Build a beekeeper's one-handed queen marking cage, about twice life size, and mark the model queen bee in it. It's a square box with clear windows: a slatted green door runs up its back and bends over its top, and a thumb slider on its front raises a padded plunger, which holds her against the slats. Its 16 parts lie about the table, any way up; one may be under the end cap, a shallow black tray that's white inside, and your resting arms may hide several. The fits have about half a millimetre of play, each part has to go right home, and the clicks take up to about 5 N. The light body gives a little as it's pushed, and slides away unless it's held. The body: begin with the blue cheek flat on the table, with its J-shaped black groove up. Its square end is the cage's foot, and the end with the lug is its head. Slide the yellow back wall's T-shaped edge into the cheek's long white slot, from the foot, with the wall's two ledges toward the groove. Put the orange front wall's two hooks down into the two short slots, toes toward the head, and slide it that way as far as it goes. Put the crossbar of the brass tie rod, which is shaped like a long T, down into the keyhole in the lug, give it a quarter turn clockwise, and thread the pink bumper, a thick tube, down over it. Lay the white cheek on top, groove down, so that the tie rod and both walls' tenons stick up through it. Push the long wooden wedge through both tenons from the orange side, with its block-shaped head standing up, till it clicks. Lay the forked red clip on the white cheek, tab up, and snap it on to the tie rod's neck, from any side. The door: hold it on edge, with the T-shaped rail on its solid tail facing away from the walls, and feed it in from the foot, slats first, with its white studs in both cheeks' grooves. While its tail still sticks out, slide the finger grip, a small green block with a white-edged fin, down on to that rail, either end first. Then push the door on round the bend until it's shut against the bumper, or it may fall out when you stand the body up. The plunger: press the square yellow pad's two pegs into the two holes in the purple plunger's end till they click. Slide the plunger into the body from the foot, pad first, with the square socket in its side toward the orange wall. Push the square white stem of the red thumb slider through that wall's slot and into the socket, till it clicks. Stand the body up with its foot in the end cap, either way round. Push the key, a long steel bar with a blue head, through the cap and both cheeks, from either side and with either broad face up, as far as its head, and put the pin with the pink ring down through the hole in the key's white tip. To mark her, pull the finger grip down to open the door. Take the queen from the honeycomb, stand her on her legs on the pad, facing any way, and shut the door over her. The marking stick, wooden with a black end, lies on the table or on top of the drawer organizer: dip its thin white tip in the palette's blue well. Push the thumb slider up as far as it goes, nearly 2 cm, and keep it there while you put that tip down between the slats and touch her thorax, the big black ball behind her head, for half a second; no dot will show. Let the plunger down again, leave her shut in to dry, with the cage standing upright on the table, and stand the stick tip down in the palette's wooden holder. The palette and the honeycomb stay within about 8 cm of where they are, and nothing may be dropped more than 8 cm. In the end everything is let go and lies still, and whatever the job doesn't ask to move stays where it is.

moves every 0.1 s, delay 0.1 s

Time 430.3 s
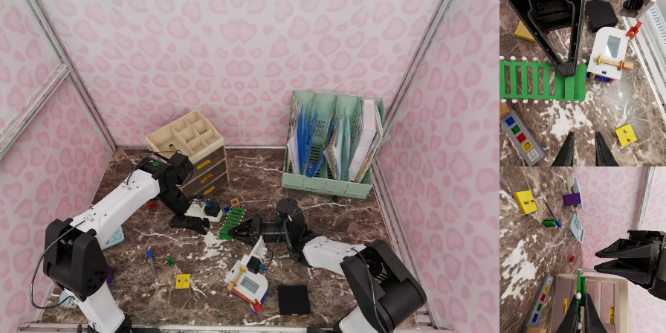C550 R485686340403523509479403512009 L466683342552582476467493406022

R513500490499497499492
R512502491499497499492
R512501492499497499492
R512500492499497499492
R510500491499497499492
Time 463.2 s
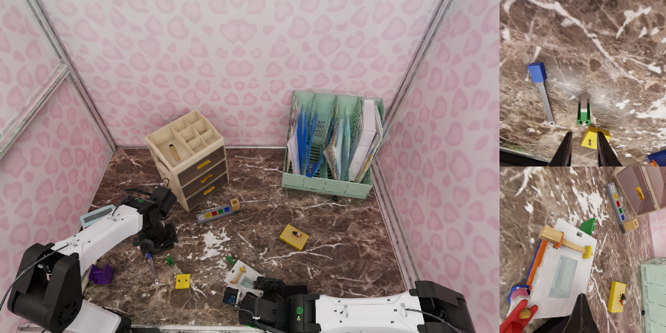C550 R502701311467568566523438575000 L432709337500600500593500538026

R506498498511498504500
R507498498511498503500
R506497498511499504500
R506497498511499504500
R506497500509500504500
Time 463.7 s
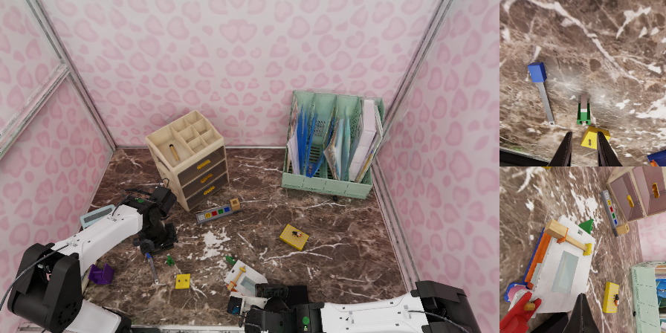C550 R504702308463561571520431569000 L432709337500600500593500538026

R504496502507501504500
R502495503505502504500
R501496502503501503500
R502498502503501503500
R502498502503501503500
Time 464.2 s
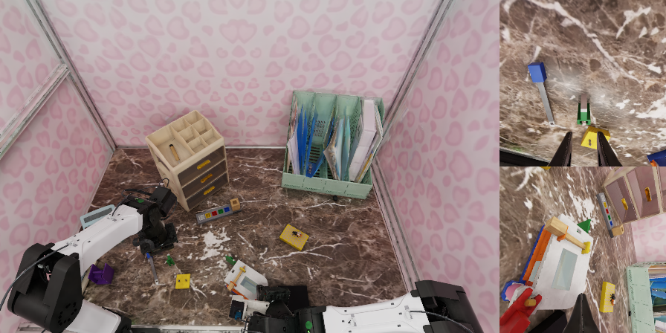C550 R504702308462557573520428566000 L432709337500600500593500538026

R502498502502501502500
R500498501
hold
hold
hold
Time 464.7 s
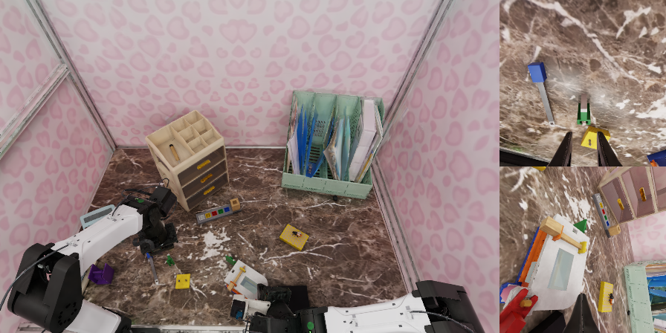C550 R505701309462554575522427564000 L432709337500600500593500538026

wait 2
L500507499
L500514499
L500513500
L501513504
L502511508503500499500
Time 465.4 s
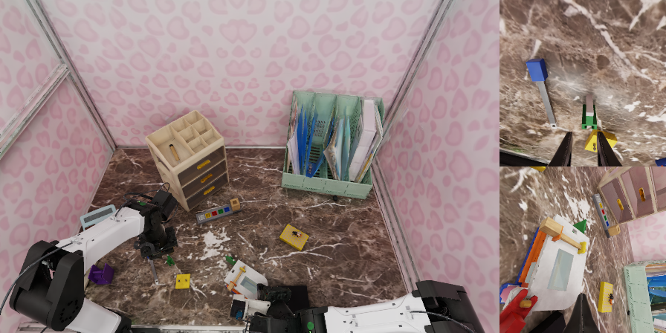C550 R505701309462554575522427564000 L431713335499600497592502538026

L502512507
L502508507
L502507507503500499500
L502506507503500499500
L502509505
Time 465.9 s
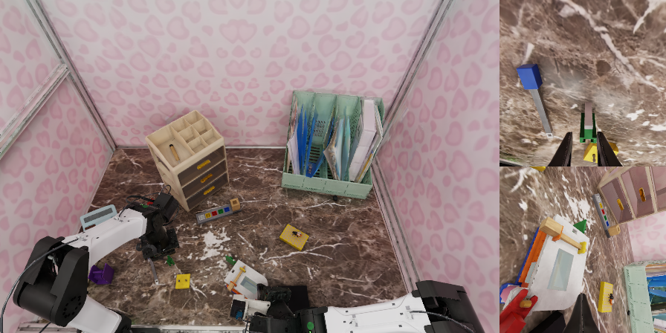C550 R505701309462554575522427564000 L431716336499600497592502538026

L502509505
L502508505
L502505506
L502502506
L502501505
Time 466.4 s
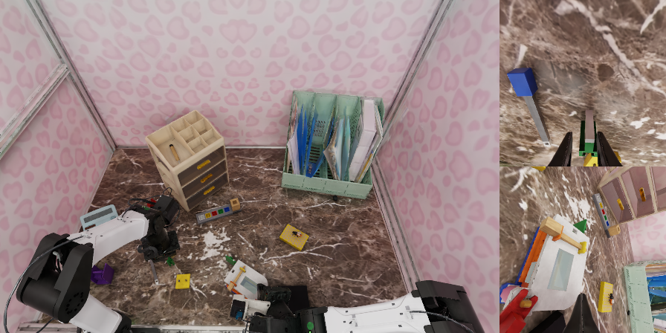C550 R505701309462554575522427564000 L431719336499600497592502538026

L502500504
L501500504
L501500504
L501500503
L501500502
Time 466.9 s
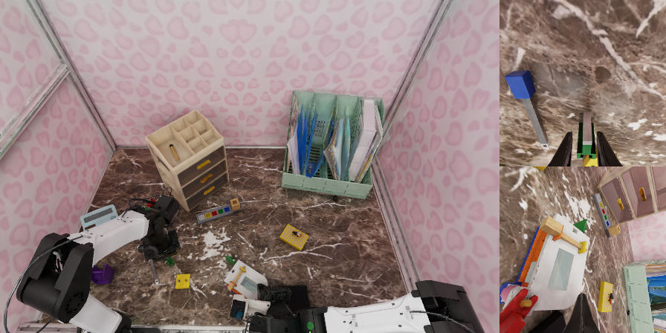C550 R505701309462554575522427564000 L432719337500600498592501538026

hold
hold
hold
L500500500500500500474
L500500500500500500474
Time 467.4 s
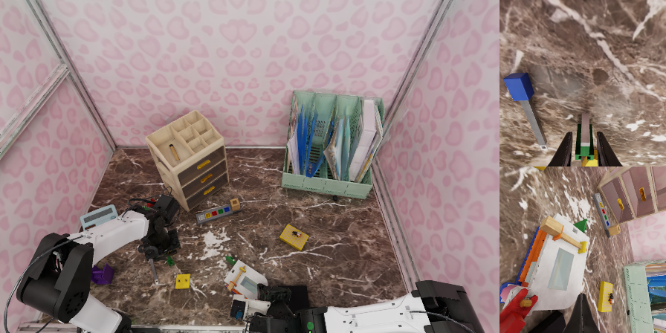C550 R505701309462554575522427564000 L432719337500600499592500538018

L500500500500500500491
L500500500500500500494
L500500500500500500494
L500500500500500500494
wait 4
L500481500
L500462500
L514459501500507500494
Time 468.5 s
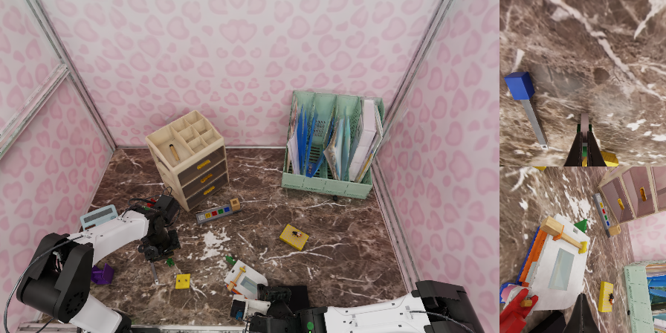C550 R505701309462555575522427565000 L432718337500600498592501538007

L528462502502514499494
L538476496500520500494
L542483494498523501494
L527489496498516501494
L528491499498517501494
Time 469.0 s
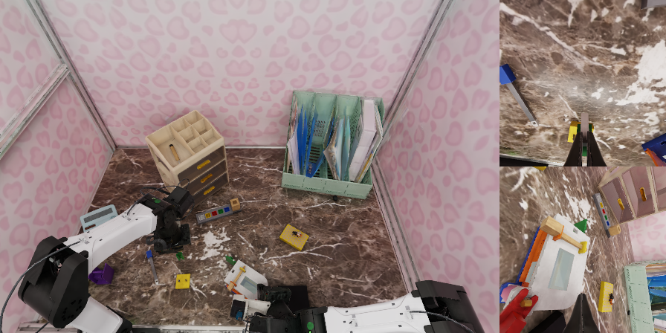C550 R505701309462555575522427565000 L444708338501600501598499519007

L531490499499519501494
L527490500499515501494
L532489500500518500494
L533489500499519501494
L526491500499515501494
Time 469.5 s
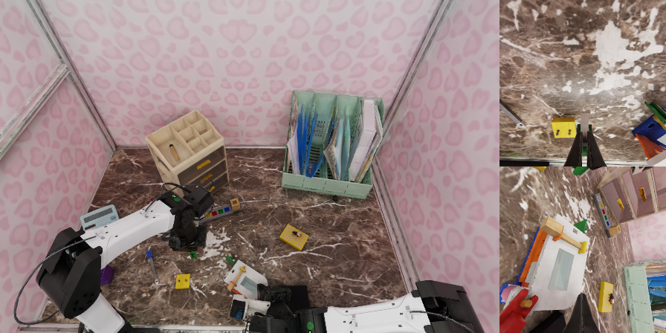C550 R505701309462555575522427565000 L456706338501600500600499499007

L531490500500518501494
L532489498499520501495
L526490500500516501494
L530490499500518501494
L529491498499519501494
